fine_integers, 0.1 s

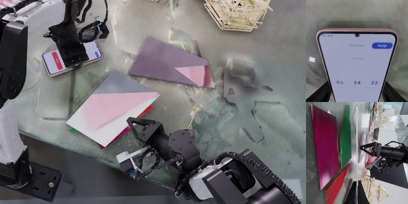R 214 48 63, 37 88 -30, 9 29 95, 2. L 365 282 15, -3 0 -100, -74 -68 2, 79. Camera 9 5 862, 33 1 -94, 30 -95 10
21371,4800,6332,4363,23105,16858,188,36452,28198,1520,28642,-12613,-398,7903

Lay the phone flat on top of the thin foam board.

20562,4812,5666,4061,23395,17007,0,35655,27142,5150,28728,-12656,-126,6840
